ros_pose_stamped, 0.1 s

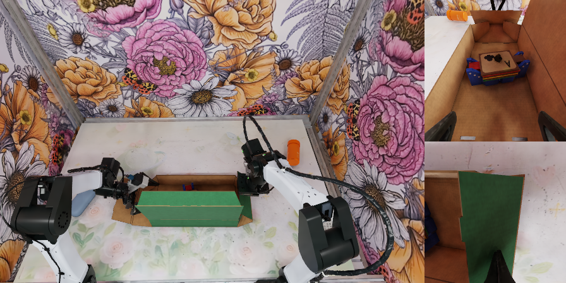R 297 -194 101, 14 16 -98, 1 -99 -16, 0. L 298 137 82, -1 -93 -38, -100 1 0, 91. Camera -119 -69 897, 63 -1 -77, -2 -100 0
right_pose: {position: {x: 0.2969, y: -0.1942, z: 0.1009}, orientation: {x: -0.994, y: 0.003, z: -0.070, w: 0.080}}
right_gripper: {position: 0.0000}
left_pose: {position: {x: 0.2983, y: 0.1375, z: 0.0823}, orientation: {x: 0.583, y: -0.589, z: 0.392, w: 0.398}}
left_gripper: {position: 0.0909}

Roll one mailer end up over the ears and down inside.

right_pose: {position: {x: 0.3129, y: -0.1693, z: 0.1031}, orientation: {x: -0.992, y: 0.024, z: -0.101, w: 0.077}}
right_gripper: {position: 0.0400}
left_pose: {position: {x: 0.3004, y: 0.1384, z: 0.0824}, orientation: {x: 0.586, y: -0.588, z: 0.393, w: 0.394}}
left_gripper: {position: 0.0913}
